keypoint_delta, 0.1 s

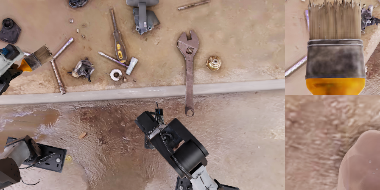R 59 1375 57, 2 100 -2, 100 -2 -1, 6. L -365 1000 246, 49 79 37, 61 -1 -79, 19. Camera 1467, 0 99 17, 100 0 0

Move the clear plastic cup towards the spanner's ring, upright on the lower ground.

R504500503504499500493500500 L500500500488500515511499486
